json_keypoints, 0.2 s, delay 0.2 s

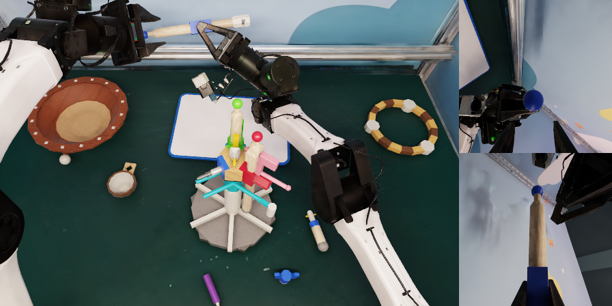R 596 54 262, 32 80 51, -74 -13 67, 18. L 554 144 285, 66 -60 -45, 65 15 74, 42. Camera 4 10 703, 54 -1 -84, -1 -100 1
{"right": {"points": [556.8, -41.5, 200.8, 609.5, 56.6, 249.4, 581.5, 51.6, 274.7]}, "left": {"points": [475.1, 215.8, 339.2, 574.5, 148.6, 308.0, 533.8, 139.0, 261.5]}}

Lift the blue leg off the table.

{"right": {"points": [557.1, -41.4, 200.5, 603.4, 55.6, 254.8, 588.8, 53.1, 268.1]}, "left": {"points": [487.7, 204.2, 332.5, 587.7, 137.9, 301.4, 547.1, 128.0, 254.8]}}
